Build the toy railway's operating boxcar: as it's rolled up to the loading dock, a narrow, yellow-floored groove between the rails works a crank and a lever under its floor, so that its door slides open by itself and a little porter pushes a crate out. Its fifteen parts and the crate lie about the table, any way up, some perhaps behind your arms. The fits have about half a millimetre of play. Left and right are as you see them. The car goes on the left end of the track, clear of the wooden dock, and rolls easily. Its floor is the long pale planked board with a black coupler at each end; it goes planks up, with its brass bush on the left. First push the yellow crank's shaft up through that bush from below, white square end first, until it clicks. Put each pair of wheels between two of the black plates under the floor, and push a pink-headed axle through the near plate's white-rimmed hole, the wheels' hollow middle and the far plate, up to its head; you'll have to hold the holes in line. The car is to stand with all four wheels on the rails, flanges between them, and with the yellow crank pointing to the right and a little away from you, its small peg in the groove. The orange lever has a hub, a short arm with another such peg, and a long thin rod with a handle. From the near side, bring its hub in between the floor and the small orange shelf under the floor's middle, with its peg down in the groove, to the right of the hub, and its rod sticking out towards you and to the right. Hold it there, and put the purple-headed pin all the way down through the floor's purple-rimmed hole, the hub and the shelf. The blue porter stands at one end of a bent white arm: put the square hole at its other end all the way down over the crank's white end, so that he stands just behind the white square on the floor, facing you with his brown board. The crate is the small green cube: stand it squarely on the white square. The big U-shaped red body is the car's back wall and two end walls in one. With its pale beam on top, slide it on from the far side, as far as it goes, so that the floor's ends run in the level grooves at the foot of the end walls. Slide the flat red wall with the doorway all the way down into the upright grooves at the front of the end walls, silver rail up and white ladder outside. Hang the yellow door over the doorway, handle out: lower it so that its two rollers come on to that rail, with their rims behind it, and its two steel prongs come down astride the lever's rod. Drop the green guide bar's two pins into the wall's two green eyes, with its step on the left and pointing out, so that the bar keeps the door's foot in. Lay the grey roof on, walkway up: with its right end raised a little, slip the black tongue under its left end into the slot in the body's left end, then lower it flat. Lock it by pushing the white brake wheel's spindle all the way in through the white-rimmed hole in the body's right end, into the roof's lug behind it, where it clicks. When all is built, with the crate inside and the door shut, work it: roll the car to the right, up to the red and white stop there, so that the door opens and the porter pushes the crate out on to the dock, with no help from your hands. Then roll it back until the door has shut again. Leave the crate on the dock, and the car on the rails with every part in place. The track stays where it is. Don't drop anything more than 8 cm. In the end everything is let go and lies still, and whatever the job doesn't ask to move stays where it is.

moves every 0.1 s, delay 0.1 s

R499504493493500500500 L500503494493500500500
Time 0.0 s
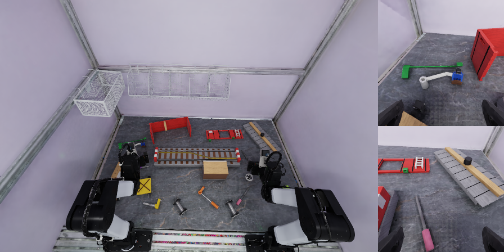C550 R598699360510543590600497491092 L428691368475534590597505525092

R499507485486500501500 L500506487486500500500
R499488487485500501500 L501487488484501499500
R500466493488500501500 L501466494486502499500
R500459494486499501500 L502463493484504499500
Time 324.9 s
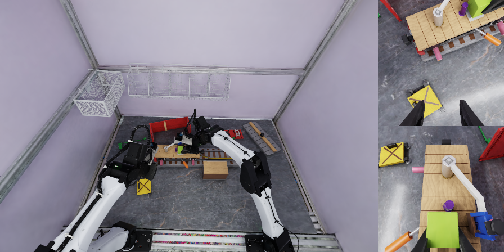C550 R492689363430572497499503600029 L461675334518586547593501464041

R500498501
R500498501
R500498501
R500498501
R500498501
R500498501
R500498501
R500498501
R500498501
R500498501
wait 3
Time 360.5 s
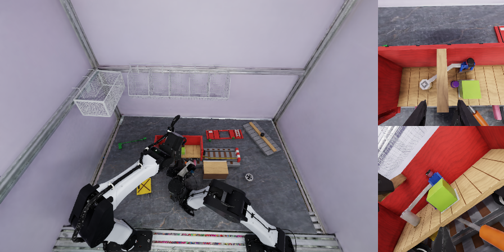C550 R487691356499501600569572500000 L481675361499574568600503498036

R502498486500499501500 L494470466495501500500
R503495490 L485469463491508499500
R504493492 L475474460487514498500
R503490491500500502500 L466490456486521499500
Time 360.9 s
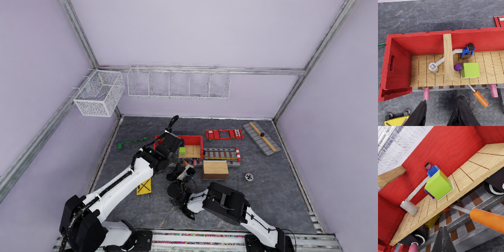C550 R487694352498502600571570500000 L476667351501578562600504493036

R502488490 L463503454487525499500
R502481490500500501514 L473520453488526500500
R502473492500500500506 L482531455489525500500
R506460499499500498505 L495528465491521500500
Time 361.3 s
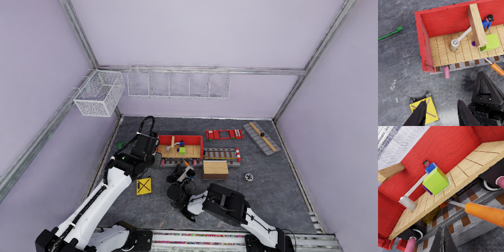C550 R487693350498503600572569499008 L461670340509584553597504477036

R508451505499501497500 L500520474494516499500
R513445512498500494506 L505507485497511498500
R515444517497499492505 L505501491499507498500
R522447526496499488507 L506498494499505498500
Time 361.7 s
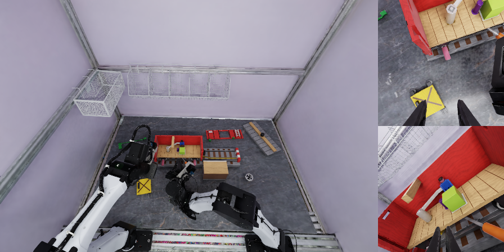C550 R488681351499504600573568498008 L459676335513587548594504467036

R525451531495498485505 L505498494499503498500
R527458534494497482508 L505498494499502497500
R526461535494496481506 L505498494499502497500
R529464536493495481508 L504498495
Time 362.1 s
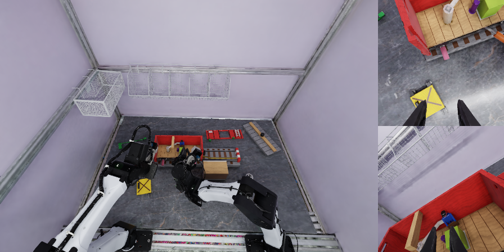C550 R499666363502510599582557493019 L460676334515587548594503465036

R531467536492494481505 L502499496
R535471536491494481507 L501500497
R536473535490493481505
R539479533489493482507
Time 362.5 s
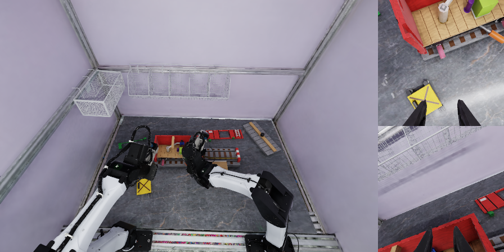C550 R512660376504520598591541488027 L461675333517587546593501464036

R540482530489492483505
R542486528488491484507
R543488526488491485505
R544489523488491486507
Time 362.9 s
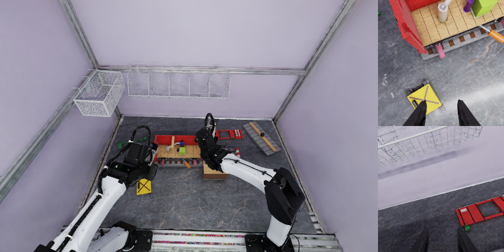C550 R526660385505532595596526486035 L461675333517587546593501464036

R544491521488490488505
R544493518488490489506
R544494517489489491500
R544496515489489493506
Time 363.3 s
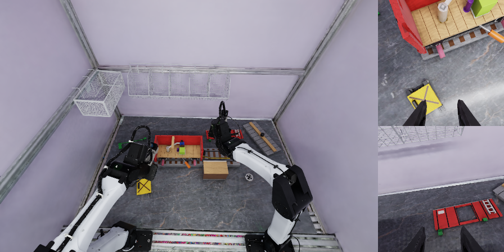C550 R545664394507548588599510487043 L461675333517587546593501464036

R543499514490489494500
R541503513490489495506
R539508513491489496500
R537516514491489497506
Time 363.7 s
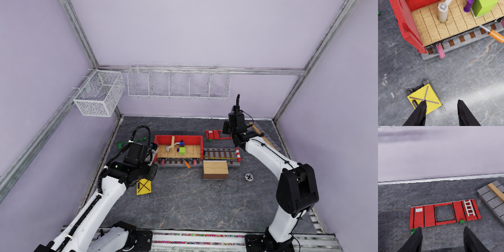C550 R561667398506557582599505490049 L461675333517587546593501464036

R536525515491489498500
R532533516492490499500
R530534516494490500500
R524535516496491500500
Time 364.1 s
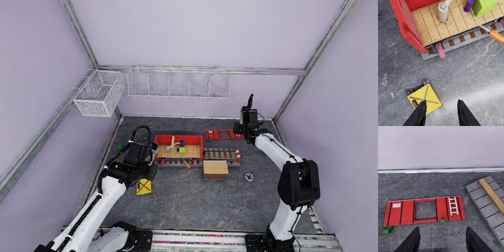C550 R576677401503566575600502494054 L461675333517587546593501464036

R520535517499491501500
R513535516501492501500
R508536514502493501500
R503534509502494500500
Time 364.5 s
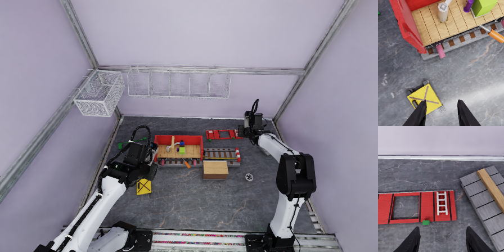C550 R585691404500571570600503498054 L461675333517587546593501464036

R500532506502495500500
R499524504502496500500
R499516503502497501500
R500507503503498501500
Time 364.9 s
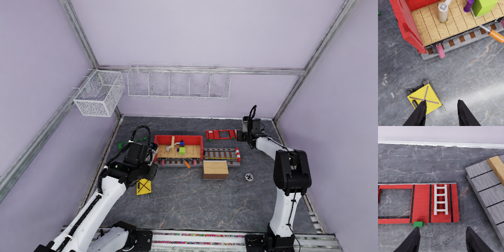C550 R585702404498573568600502500054 L461675333517587546593501464036

R500502503503498501500
R501501503503498501500
R501501502502498501500
R501502502
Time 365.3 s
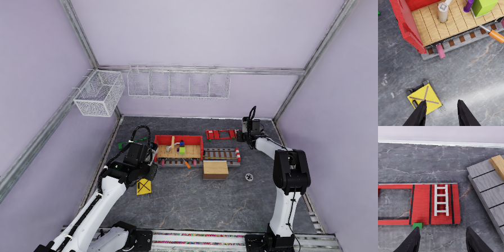C550 R585703405498573569600503501054 L461675333517587546593501464036

R500502501
R500502501
R500502500
hold
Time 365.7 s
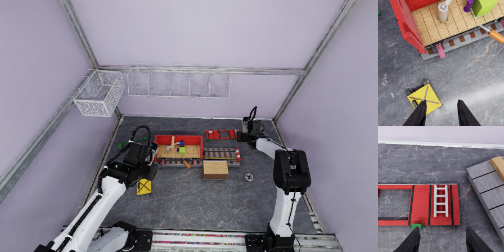C550 R585703405496572569600503502054 L461675333517587546593501464036

hold
hold
hold
R497508507500500500481
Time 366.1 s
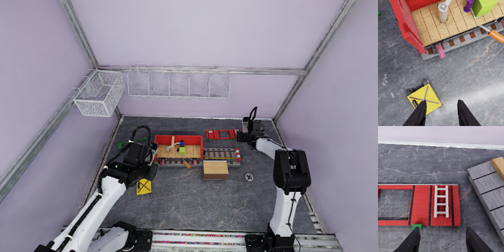C550 R585703405496572570600503503054 L461675333517587546593501464036

R494515515500499500481
R494520521500499500490
R493516525
R493505524
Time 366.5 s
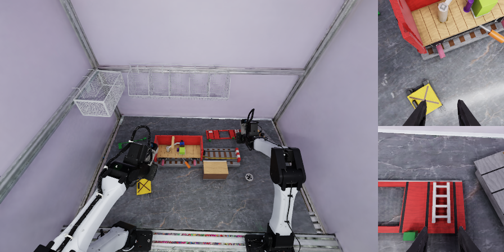C550 R585712407496574567600503503036 L461675333517587546593501464036

R494499522503499500500
R495500513
R495499507
R495499502
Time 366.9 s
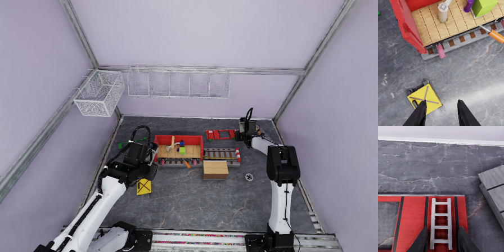C550 R585713413495572570600503503036 L461675333517587546593501464036

R496499502
R496499502
R496499502
R497500501
hold
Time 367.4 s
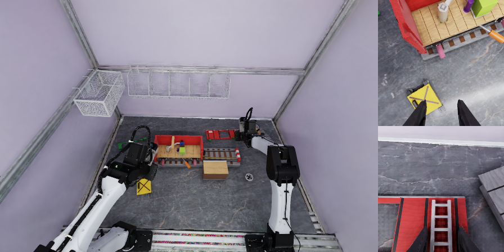C550 R585713414495572569600503503036 L461675333517587547593501464036

hold
hold
hold
R499500500500500500465
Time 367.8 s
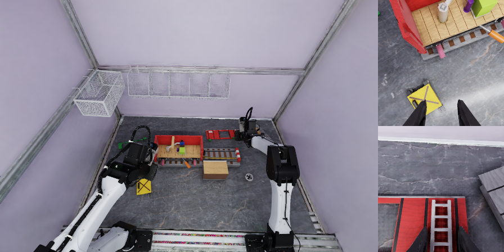C550 R585713414495572569600503503036 L461675333517587547593501464036

R499499500500500500465
R499499500500500500478
R500499500500500500478
R499500500501500500478
R500489498499500500490
R501479496
R500472498
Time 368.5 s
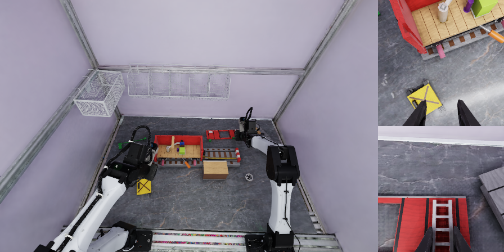C550 R585713414495573568600504503024 L461675333517587547593501464036

R500466500502500500490
R500467501503500500490
R500468502505500501490
R500468504506500501490
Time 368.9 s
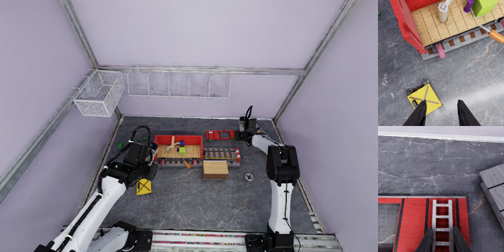C550 R585712412495576565600504503024 L461675333517587547593501464036

R500468504506500501490
R501468504506500500490
R501468504506500500490
R501470505507500500490
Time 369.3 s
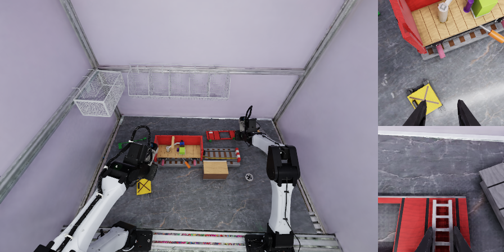C550 R585711412495576565600503503024 L461675333517587547593501464036

R500476506506500501490
R501488504504501500490
R501499503
R501503502
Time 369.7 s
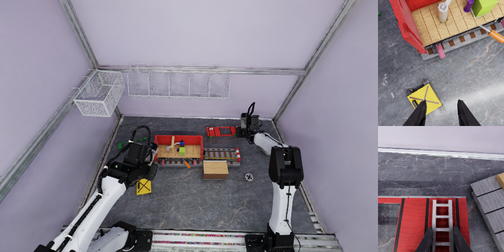C550 R585703413495572569600503504024 L461675333517587547593501464036

R500504502
R500504501
R500505500
R500505500
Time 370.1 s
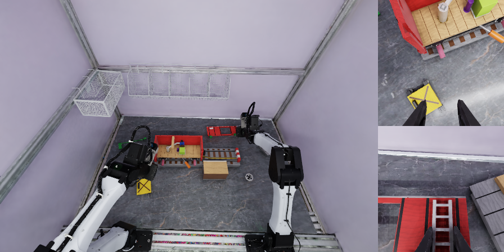C550 R585703414495571570600503504024 L461675333517587547593501464036

R500506499
R499506499
R499506499
R499506499
R499506499
R499506499
R499506499
R499506499
R499505499
R500504499
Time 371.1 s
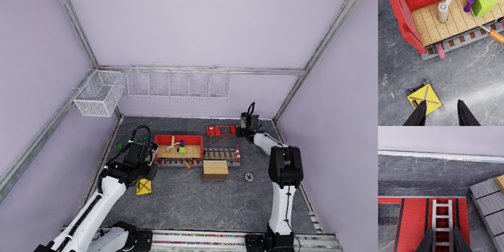C550 R585703414496571570600503503024 L461675333517587547593501464036

hold
hold
hold
R496494496499501500490
R491488493498502500490
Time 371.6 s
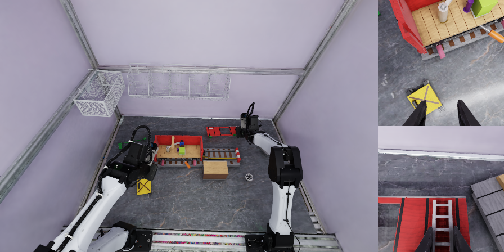C550 R585704414496572570600503503024 L461675333517587547593501464036

R482476488498503501490
R476464485499503502490
R473449483502505503490
R473434482504506504490
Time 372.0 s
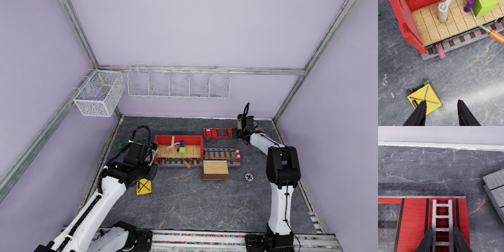C550 R578705411496575566600504501024 L461675333517587547593501464036

R475429479506507504490
R477434475505508503490
R479441471503509503490
R480449466502510502490
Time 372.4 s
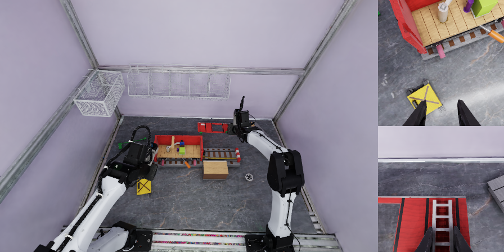C550 R567688407497572570600507498024 L461675333517587547593501464036

R482454462501510502490
R485455459502510501490
R488457456502511501490
R490459454503512501490
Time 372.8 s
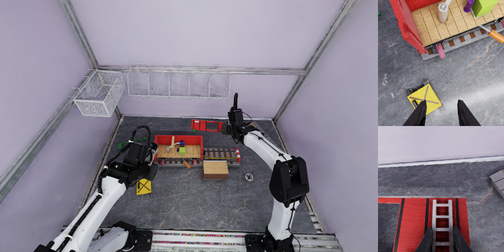C550 R557676397500571571599509492024 L461675333517587547593501464036

R493462452503512500490
R495465450504512499490
R498469448504512499490
R501471446505513498490
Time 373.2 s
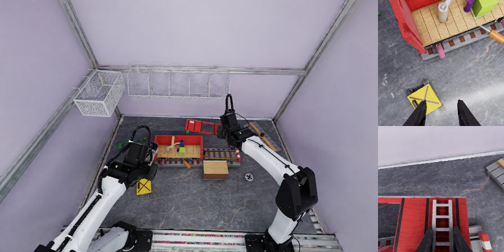C550 R549667384504569573598510485024 L461675333517587547593501464036

R503475445506513498490
R506478445508513497490
R509484445509513496490
R511487446510512496490
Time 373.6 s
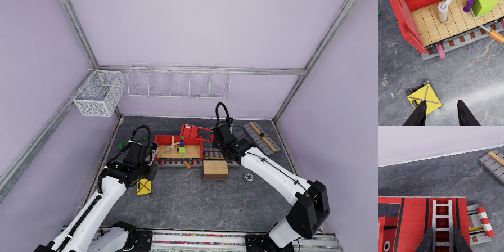C550 R543663368510565575597509479024 L461675333517587547593501464036

R512493448511511496490
R512497449511510496490
R512504452511508496490
R511509454511506497490
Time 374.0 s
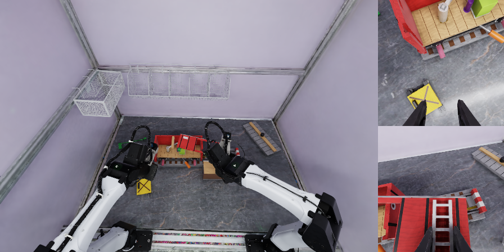C550 R540665351515560579597506477024 L461675333517587547593501464036

R510515458510504497490
R508518462509502499490
R504521467507500500490
R503528467503497499490
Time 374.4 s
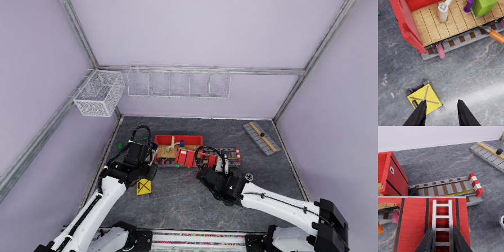C550 R538674336515555582598504480024 L461675333517587547593501464036

R501529470501496501490
R499530472499496502490
R497532473496495503490
R494536473492494503490
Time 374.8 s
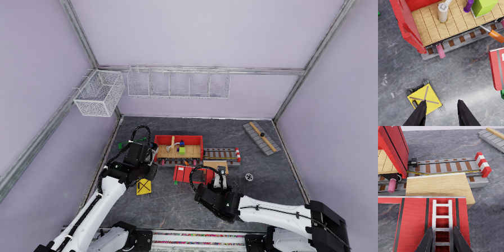C550 R535687325509558581599502487024 L461675333517587547593501464036

R493539473489494502490
R493541474487493501490
R493535479488495501490
R494531483490496502490
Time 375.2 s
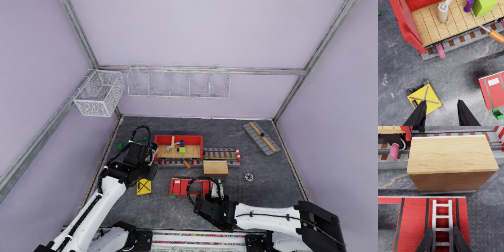C550 R532699316501567574600504495024 L461675333517587547593501464036

R497527490494498501490
R502526493497499500490
R506522497
R507518498500500498490
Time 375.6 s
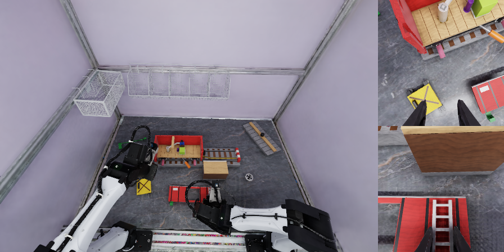C550 R530710312498572569600505497024 L461675333517587547593501464036

R507512500500500497490
R507509500500501497490
R508505500501501497490
R509503500501501497490
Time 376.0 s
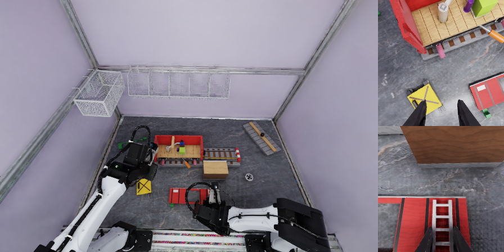C550 R530712312498573569600505497024 L461675333517587547593501464036

R510503499500500496490
R510503499500500496490
R510503499500500496490
R510503499500500496490
R510503499500500496490
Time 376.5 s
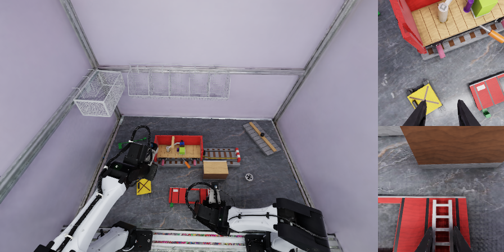C550 R529712312498572569600506497024 L461675333517587547593501464036

R510503499500500496490
R509503499500500496490
R509503499499500496490
R509503499499500496518
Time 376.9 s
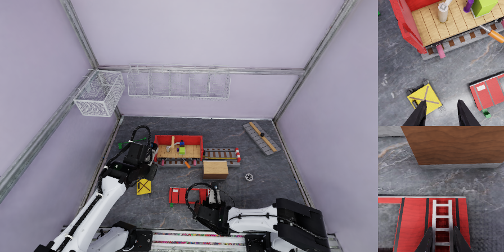C550 R529712312498572570600506498024 L461675333517587547593501464036

R509503498499500496518
R508503498499500496516
R506502498499500497500
R505502498499500497500
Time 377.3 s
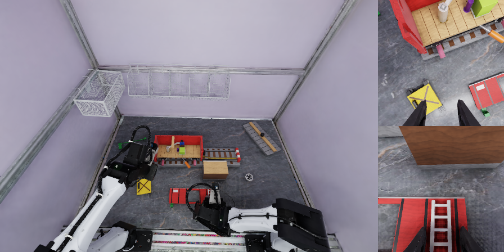C550 R530713312498571570600505497040 L461675333517587547593501464036

R505502498499500497500
R505502498
R504502498
R502501498
R502501499
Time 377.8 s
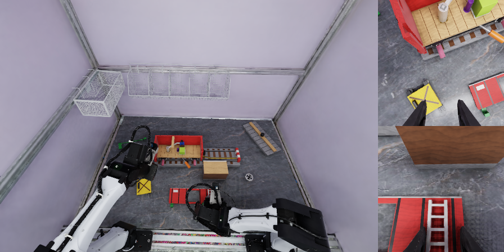C550 R531713312499571570600504497040 L461675333517587547593501464036

R502501499
hold
hold
hold
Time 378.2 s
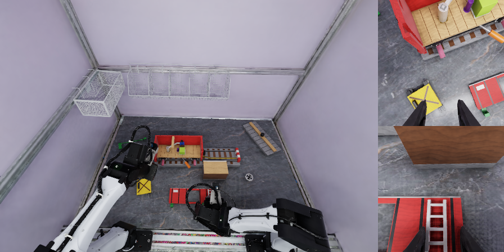C550 R531713312500571570600504497040 L461675333517587547593501464036

R502498496
R503495494500500498500
R502493492500500499500
R499490492
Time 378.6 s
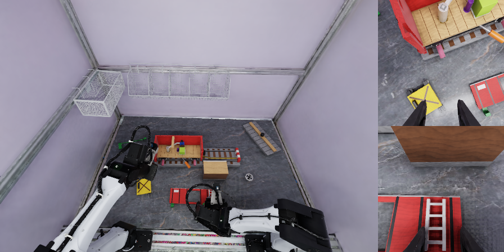C550 R533713310502572569600501497040 L461675333517587547593501464036

R495487493 L510500501500507500500
R492485494502500504500 L521501502499514500500
R490481494502500506500 L538504504499526500500
R487478494503501507500 L552506506499536500500
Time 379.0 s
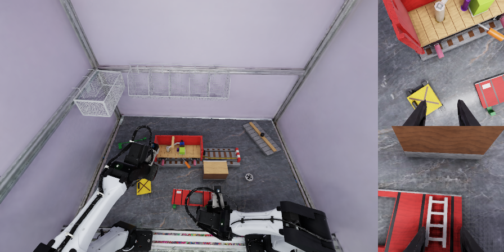C550 R535712307504574567600496498040 L462677333518588544591502459036

R483475497503501509500 L562507508502544499500
R480473499504502510500 L566509507504547497500
R482472504502502510500 L568516503506549496500
R485472507501502508500 L569521499507550495500
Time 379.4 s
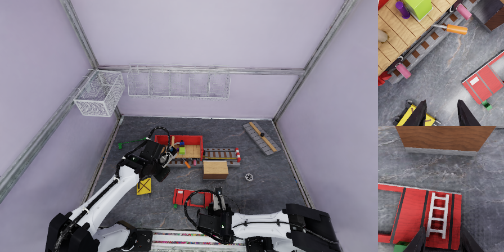C550 R536710304505575566600495498040 L479683333532590531568501427036

R490469515498501506500 L566528491507549494500
R493467521495501504500 L562535484506548494500
R499463529493499503500 L549538477503542495500
R501462532491496502500 L538537474501536496500
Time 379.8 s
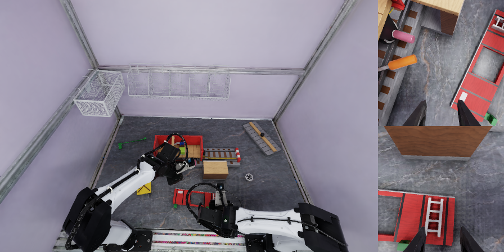C550 R538704306507580560600495495040 L496694329545588515528502404036

R505463532491493502500 L525527478500526497500
R507465532492490502500 L518518481500519497500
R508467530493488503500 L512509487499512497500
R509467530495486505500 L508505490498508497500
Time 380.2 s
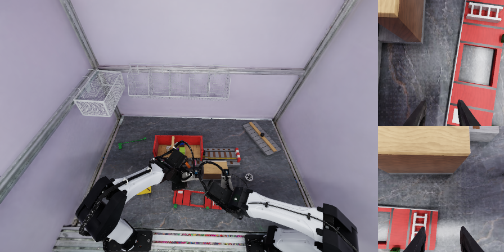C550 R546697314508588548600493496040 L502702323548588505504503400036

R509466530497485507500 L506504492497506498500
R509464531500484508500 L505504491497505498500
R509463531503483509500 L505504491496504499500
R510462531505482509500 L505503492496503498500
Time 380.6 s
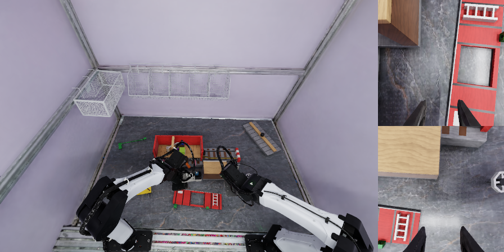C550 R555692318503593537600495504040 L503702323549587504501504400036

R511462530508482509500 L504503492496503499500
R512461531511482508500 L503502494498502499500
R511461530513483507500 L502501496
R510461529515484506500 L500500498
